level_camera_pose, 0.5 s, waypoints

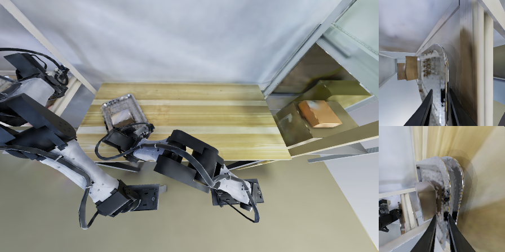R -300 526 246, -44 55 71, 31 84 -45, 19. L -684 393 413, -77 49 40, 53 85 -1, 27. Camera 567, 3 88 47, 100 -3 0
R425631312456555571531584455019 L329598353423549540553585499027

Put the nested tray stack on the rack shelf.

R428633308456555571532583455018 L336598353423549541553585498027
